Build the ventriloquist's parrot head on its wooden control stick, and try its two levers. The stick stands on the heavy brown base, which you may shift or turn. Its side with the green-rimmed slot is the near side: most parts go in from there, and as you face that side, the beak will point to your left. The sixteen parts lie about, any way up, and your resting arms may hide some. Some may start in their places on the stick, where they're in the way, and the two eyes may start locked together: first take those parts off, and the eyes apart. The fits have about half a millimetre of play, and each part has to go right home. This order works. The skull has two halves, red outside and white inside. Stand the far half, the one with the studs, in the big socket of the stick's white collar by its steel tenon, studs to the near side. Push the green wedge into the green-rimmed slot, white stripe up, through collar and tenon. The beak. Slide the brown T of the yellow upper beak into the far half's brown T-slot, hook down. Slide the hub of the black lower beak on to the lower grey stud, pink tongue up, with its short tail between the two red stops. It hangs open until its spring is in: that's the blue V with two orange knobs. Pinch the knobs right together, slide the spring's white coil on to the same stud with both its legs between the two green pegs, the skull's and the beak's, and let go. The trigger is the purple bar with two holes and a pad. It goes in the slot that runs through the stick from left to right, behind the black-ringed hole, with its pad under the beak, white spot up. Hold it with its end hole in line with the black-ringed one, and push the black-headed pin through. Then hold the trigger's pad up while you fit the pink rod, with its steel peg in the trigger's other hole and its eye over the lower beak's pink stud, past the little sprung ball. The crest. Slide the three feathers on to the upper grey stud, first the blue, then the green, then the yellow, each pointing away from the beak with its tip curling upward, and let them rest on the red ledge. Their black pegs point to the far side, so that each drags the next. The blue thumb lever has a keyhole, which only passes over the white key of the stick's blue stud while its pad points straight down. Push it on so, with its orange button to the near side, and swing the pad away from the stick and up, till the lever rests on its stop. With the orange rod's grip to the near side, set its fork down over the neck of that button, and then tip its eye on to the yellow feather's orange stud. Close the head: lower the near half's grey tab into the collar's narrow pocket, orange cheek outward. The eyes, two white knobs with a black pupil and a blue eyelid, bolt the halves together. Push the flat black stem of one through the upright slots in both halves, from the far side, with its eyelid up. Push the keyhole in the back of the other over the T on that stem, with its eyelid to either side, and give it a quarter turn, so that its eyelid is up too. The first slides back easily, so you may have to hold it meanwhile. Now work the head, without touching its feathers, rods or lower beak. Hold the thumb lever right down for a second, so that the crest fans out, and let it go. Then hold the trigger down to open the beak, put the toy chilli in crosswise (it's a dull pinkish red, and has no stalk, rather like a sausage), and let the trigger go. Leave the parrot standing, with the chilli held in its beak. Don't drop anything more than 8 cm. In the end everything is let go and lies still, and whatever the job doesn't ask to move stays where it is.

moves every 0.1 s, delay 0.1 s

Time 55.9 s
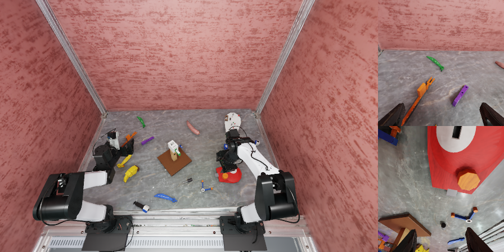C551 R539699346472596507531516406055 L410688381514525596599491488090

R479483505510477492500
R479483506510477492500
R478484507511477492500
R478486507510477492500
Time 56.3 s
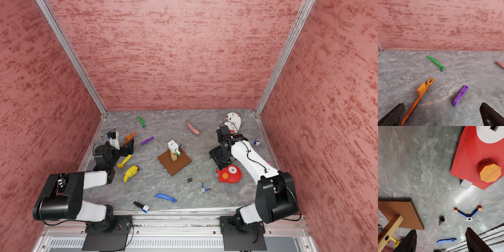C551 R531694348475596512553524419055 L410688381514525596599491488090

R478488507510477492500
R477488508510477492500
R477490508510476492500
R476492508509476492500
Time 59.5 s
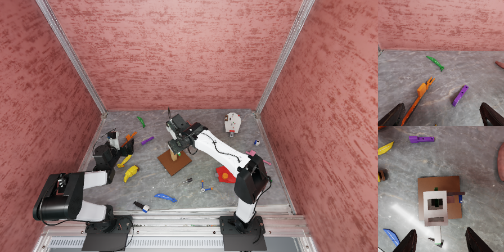C551 R484674362469588536578502562055 L410688381514525596599491488090

R490502503
R491503503
R495502503
R498500502
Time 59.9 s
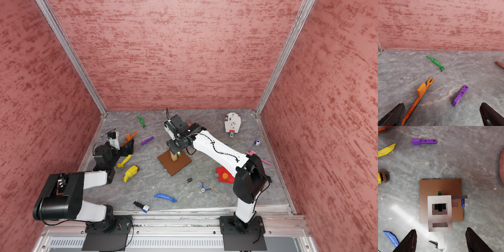C551 R482675363468588537577502563055 L410688381514525596599491488090

hold
hold
hold
hold
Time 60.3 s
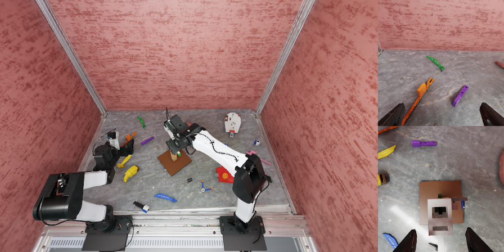C551 R481675363468587537578501563055 L410688381514525596599491488090

R498507501
R497514503
R496518504
R497521503
R499522502
R499519503
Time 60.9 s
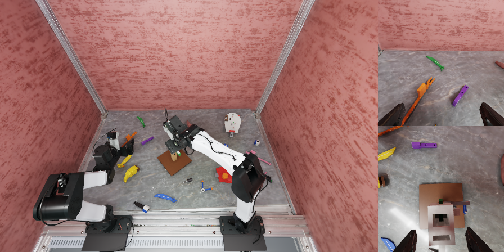C551 R480677364467586538577502563055 L410688381514525596599491488090

R500518502
R500517503
R502518503
R502518503
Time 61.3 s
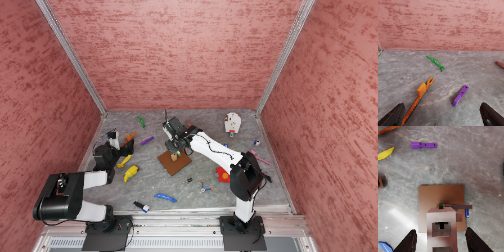C551 R479680366467586539577502563055 L410688381514525596599491488090

R503517502
R504514501
R504512500
R505510500
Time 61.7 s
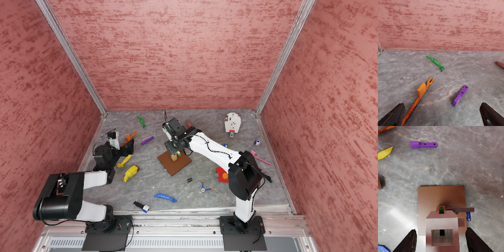C551 R478682366466586539577502563055 L410688381514525596599491488090

R505510500
R505511500
R504510499
R503507499
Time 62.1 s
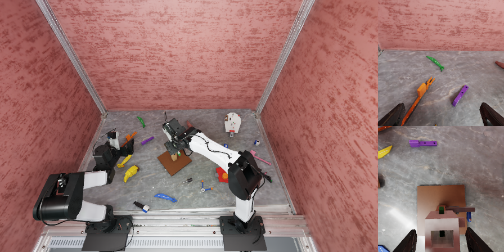C551 R478683366467586538577501564055 L410688381514525596599491488090

R501503499
hold
hold
R501499500500501501460
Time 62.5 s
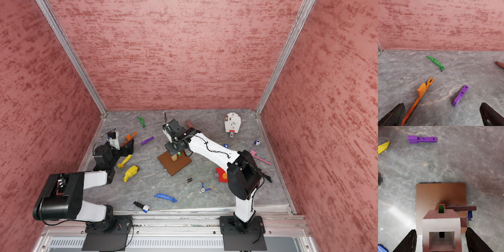C551 R479685366468587537577501564055 L410688381514525596599491488090

R501499500500501501460
R501499500500501500463
R501499500500501500469
R501499500500501500469
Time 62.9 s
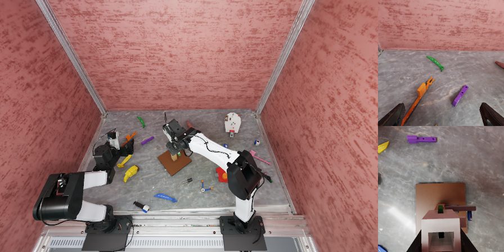C551 R479685366468587538577501563033 L410688381514525596599491488090

R500499500500500501469
R497493500501500502490
R494488500503499503490
R493481502504500504490
R492473504506500506490
R490466506508500507490
R489458507509500509490
R487452508510500511490
R487446510512500512490
R486444510512500512490
R485441510513499513490
R485441510513499513490
R485441510513499513490
R485441510513499513490
R485441510513500513490
R486441510513500513490
R486442511513500513490
R486443514514500514490
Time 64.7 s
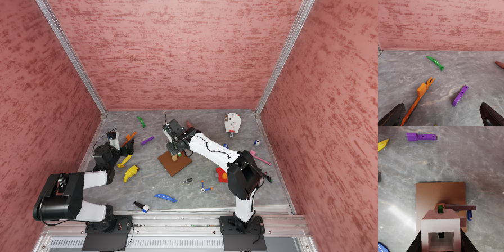C551 R479685365469588536577501563033 L410688381514525596599491488090

R484444516515500514490
R482445517515500515490
R482446518516500515490
R481449519516500516490
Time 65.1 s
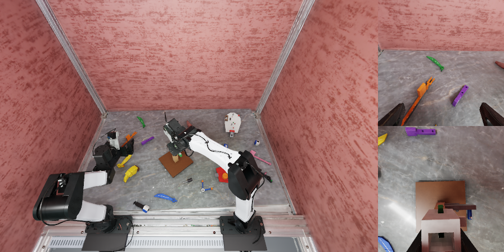C551 R481683364471589534577501563033 L410688381514525596599491488090

R480455520515500515490
R480466520513500513490
R481479519511500510490
R483491518508500508490
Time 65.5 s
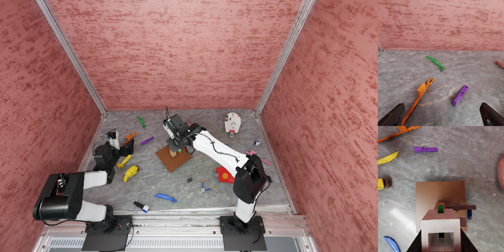C551 R480673364465585540577502564033 L410688381514525596599491488090

R485496516507500507490
R485496516507500507490
R484495516507500507490
R484495516507500507490
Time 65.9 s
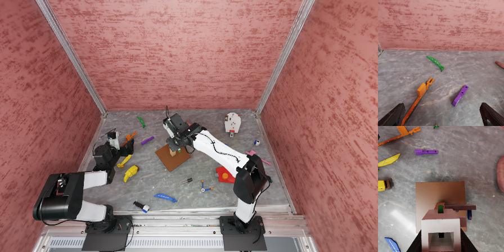C551 R480672365465584541577502564033 L410688381514525596599491488090

R484495516507500507490
R484495516508500507490
R484494516508500507490
R484494517508500507490
R483492517508500508490
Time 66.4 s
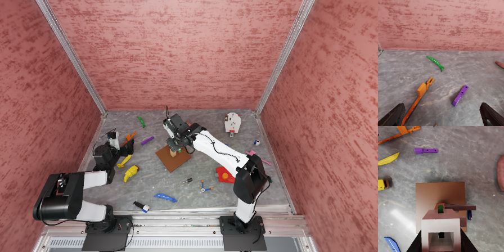C551 R480673364465585540577502564033 L410688381514525596599491488090

R482489518509500508490
R482488518509500509490
R482487518509500509490
R482485518509500509490
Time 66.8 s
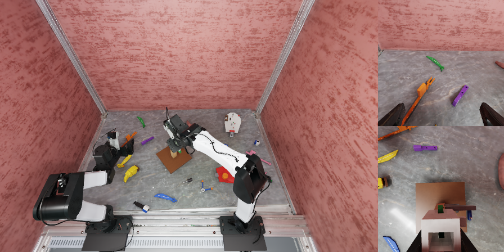C551 R480674364466586539577502564033 L410688381514525596599491488090

R482483518510500509490
R482481518510500510490
R482479518510500510490
R482479518511500510490
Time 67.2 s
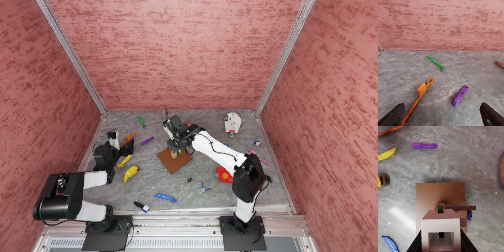C551 R480676364467586538577501563033 L410688381514525596599491488090

R482479518511500510490
R487481526510503510490
R491482533510507510490
R494484538509509510490
R495485542509510509490
R496482546510511509490
R496478548512512509490
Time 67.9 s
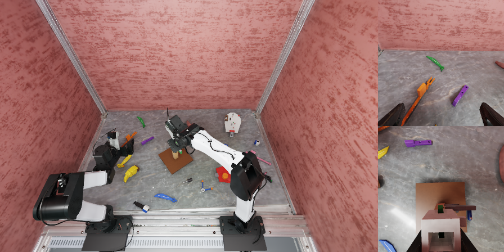C551 R482680367470588537581502559033 L410688381514525596599491488090

R496472548513512510490
R495469546513512510490
R495469545513511510490
R495472544512511509490
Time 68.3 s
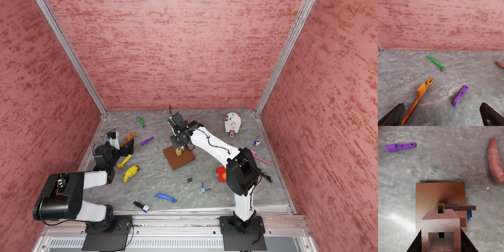C551 R485682373475588540586501551033 L410688381514525596599491488090

R498476542511511508490
R500479542510511507490
R501481539510511506490
R502480536510510506490
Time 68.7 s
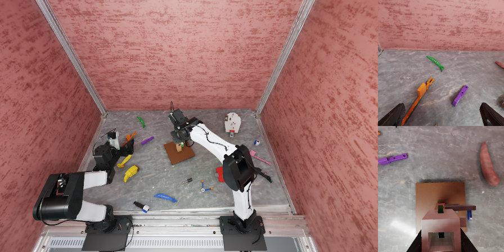C551 R486683381478588543591503542033 L410688381514525596599491488090

R501480531510508505490
R500479528510507505490
R497480525511505506490
R497483524511504506490
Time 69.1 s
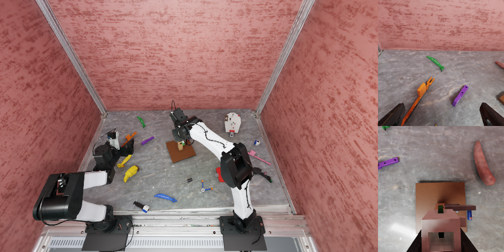C551 R487684384481588544593502537033 L410688381514525596599491488090

R496485522510504505490
R497488522510504505490
R497490521510503505490
R497493521509503504490
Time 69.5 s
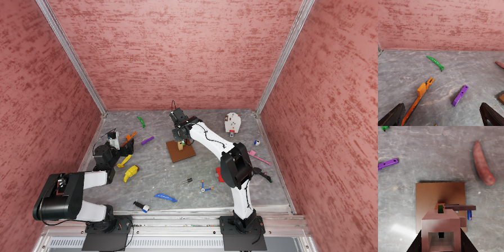C551 R487684384481588544593502536033 L410688381514525596599491488090

R498495519508503503490
R499498518506503502490
R500500516505503501490
R501502515503503500490
R502504513502503499490
R502506512501502498490
R503506512501502498490
R503506512501502498490
R503506511
R503506511
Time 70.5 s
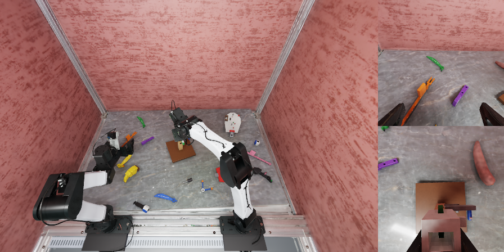C551 R487684384481588543593502536033 L410688381514525596599491488090

R503506511
R503506511
R503506511
R503505509
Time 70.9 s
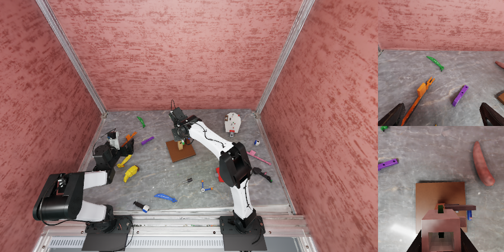C551 R487684385481588544593502536033 L410688381514525596599491488090

R503505507
R503505505
R503504505
R503504505
R503504505500502500523
R503504504500502500523
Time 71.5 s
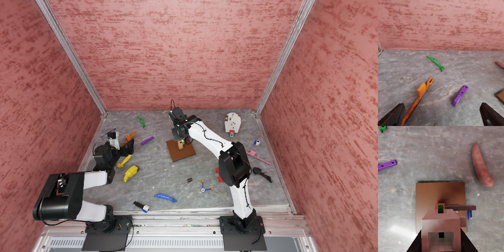C551 R487685386482588544593501536033 L410688381514525596599491488090

R503504504500502500521
R508535477487498493500
R507561459477495488500
R507565457475495487500
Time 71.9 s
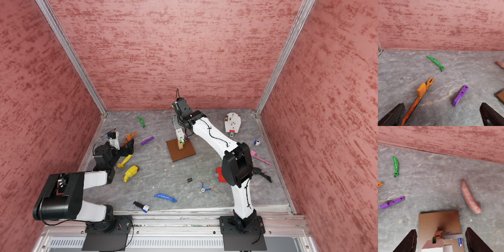C551 R486669399476573564595505530054 L410688381514525596599491488090

R506556460477495488500
R508543468481497490500
R511534475484498491500
R514516474487499492500
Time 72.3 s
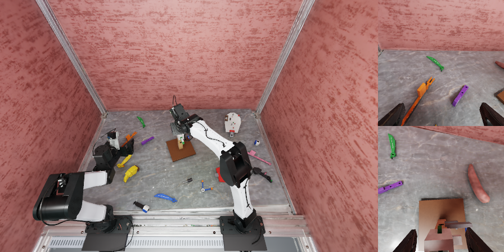C551 R485679393477580555594504534054 L410688381514525596599491488090

R513497472491499493500
R513482471494500495500
R513469471496500497500
R512466478
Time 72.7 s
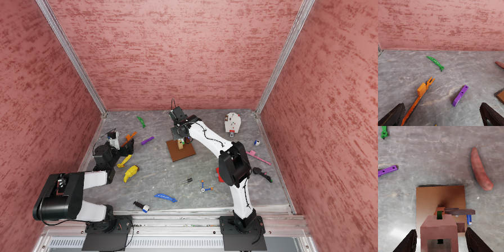C551 R486684387481587546594502535054 L410688381514525596599491488090

R511467485
R509473490
R508480491
R508481492
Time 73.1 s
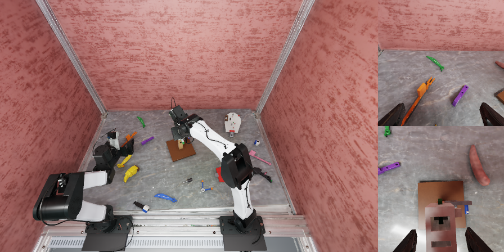C551 R487680384481587545594502535054 L410688381514525596599491488090

R507481493
R506482494
R505486496
R503493498
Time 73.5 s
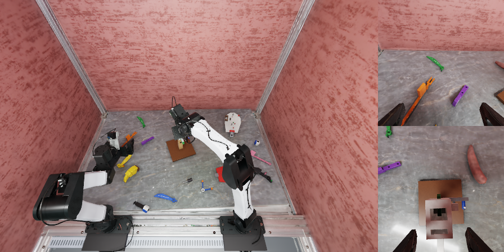C551 R489676382481587545594502534054 L410688381514525596599491488090

R502501500
R501504501
R501504501
R500504502
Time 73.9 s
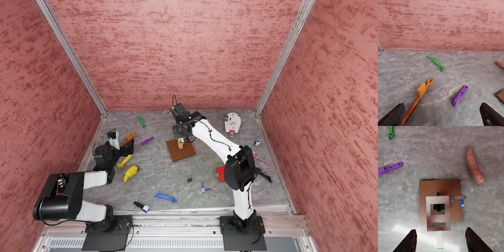C551 R489674382481587545594502534054 L410688381514525596599491488090

R500504502
R500504502
R500504501
R499504501
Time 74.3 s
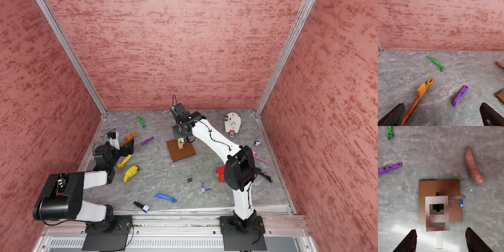C551 R490674382482587546594502534054 L410688381514525596599491488090

R499504501
R499504501
R499504501
R499503501
R499503501
R499504501
R499503501
R500502500
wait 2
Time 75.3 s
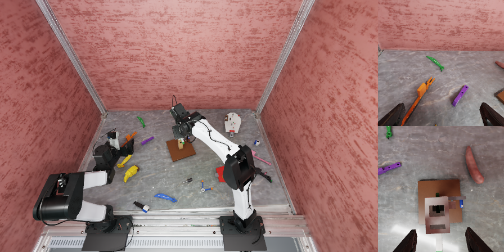C551 R489675382482587546594501534054 L410688381514525596599491488090

hold
R511500510500503502500 L506502498497497501460
R522500521501507505500 L512503495494494502460
R526500525501508507500 L514504494493492502460
R532501530500510509500 L511504493492489502472
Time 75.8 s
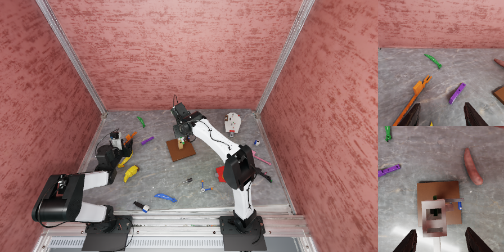C551 R491675385482587547595502532054 L414689380514527595599492488047

R531497530501510511500 L507506494490486503481
R522496524501507511500 L504505495491486502495
R523497524501507511500 L504502495491486503500
R525496525501507512500 L503502493491486504500
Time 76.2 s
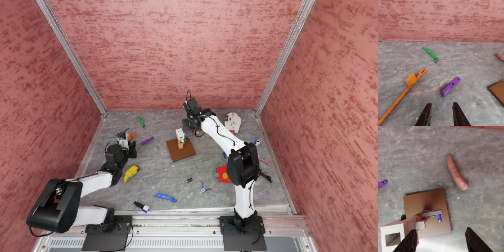C551 R502676394482585550597509521054 L420690378506535593600494495024

R523497524501507511500 L504502493492487504500
R528499524500508511500 L503501492492487505500
R529501524500508510500 L502502491492487505500
R530503523500508510500 L503500491493487505500
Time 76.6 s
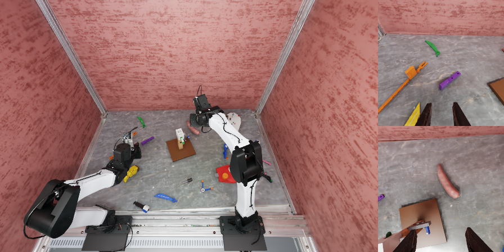C551 R510675401480582553598516513054 L424691376499542591600498502024

R534502524500510510500 L504499490493488506500
R535501523501510510500 L504498490493489507500
R537501523501510511500 L504499489493489507500
R526500516501507509500 L499501492494491506500
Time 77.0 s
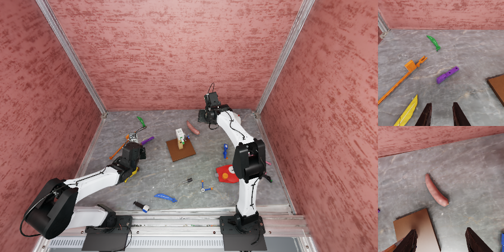C551 R521676408480581555597523502054 L429691374491547588600503509024

R527501515501507508500 L499503491494491507500
R529501514500508508500 L501504490493491507500
R536502517500510509500 L506502489493491508500
R530502514500508508500 L503501492494492506500
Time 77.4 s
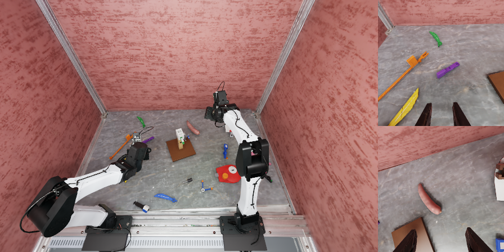C551 R530675413480579559596529494054 L432691371485551585599508513024

R532498514501509508500 L509497496497494502500
R532494514503509508500 L518492500500495497500
R538492516503510509500 L529486504502497493500
R532493514503508508500 L524488504502498493500
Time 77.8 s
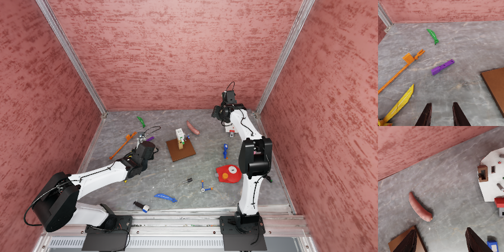C551 R543677417483578560592534481054 L440689370483553583599509514024

R534493513503509507500 L523488504502497493500
R534492512503510507500 L526488504502498492500
R539490513503511508500 L535485506502499491500
R532490511503509507500 L526488505502499492500
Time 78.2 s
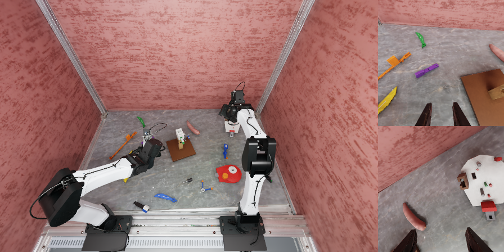C551 R554678419486578562588539471054 L450685372490552585599499513024

R536490509503511506500 L526492500498495496500
R536491506502512506500 L529496495494492500500
R542490507502514506500 L538496492492491502500
R535491506501512505500 L522499491493491503500
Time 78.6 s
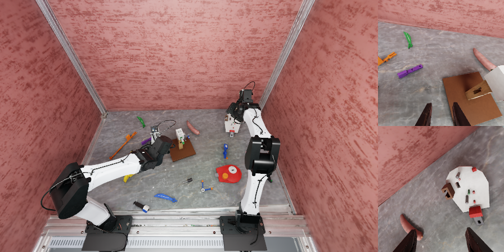C551 R565677422491576564582543461054 L464680373494553584599491513024

R527493503500510504500 L514503489492489505500
R518495500499509503500 L514504488491488506500
R518495498498509503500 L525500489490488506500
R515496498498507502500 L516502488492491506500
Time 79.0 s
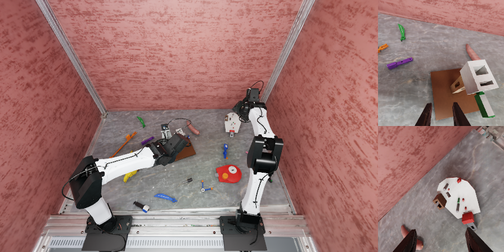C551 R573676423495576565576546453054 L476679372490559580598491519024

R521495498498509502500 L502505485491491510500
R528495497497512502500 L492508482489490514500
R524494497497514502500 L496506483488490516500
R518492496496515502500 L499506480487491518500
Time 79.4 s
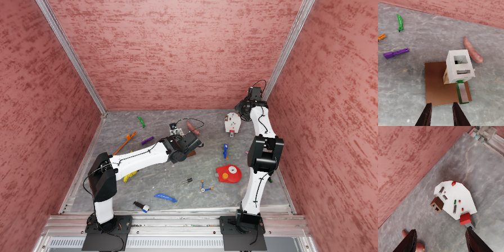C551 R576675423498577564572546448054 L483678370486565575597493524024

R511493495496513502500 L507506486490492513500
R510494495496512502500 L513505495494492507500
R510496494496512502500 L519504502497492502500
R508499495496509501500 L510504500498494502500
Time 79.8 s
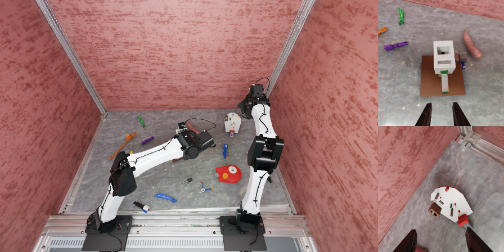C551 R581672423505578563564546438054 L491678368479570569595499531024

R498496499497512504500 L499506496497496504500
R488493502497516506500 L489507491496498507500
R477495509499518512500 L490505493497498506500
R471500512500518516500 L491505495498499506500
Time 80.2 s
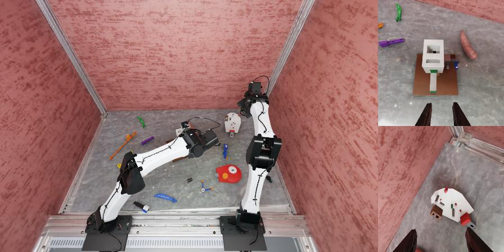C551 R579670424510579561554547430054 L496678370478570568594496535024

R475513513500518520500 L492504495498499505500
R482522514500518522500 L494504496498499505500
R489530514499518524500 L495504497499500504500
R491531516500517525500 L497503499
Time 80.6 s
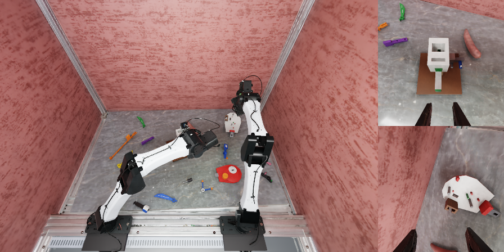C551 R571674429506580559533554423054 L494679369475571566594499535024

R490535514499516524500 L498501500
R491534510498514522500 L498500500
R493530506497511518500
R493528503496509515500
